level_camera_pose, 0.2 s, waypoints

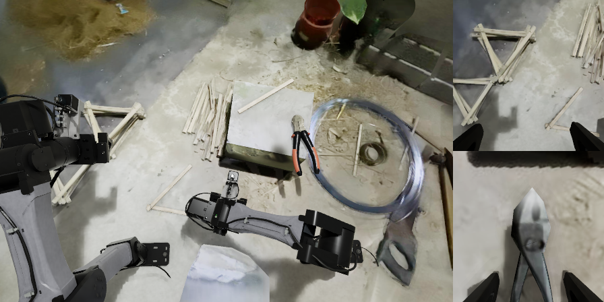R 5 879 99, 8 92 37, 98 0 -21, 68. L -336 593 205, -1 89 46, 100 1 0, 92. Camera 894, 0 95 30, 100 0 0
R501720275508592537598500479068 L416648301499589546600501500092

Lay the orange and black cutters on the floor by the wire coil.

R501719274508593536598499480070
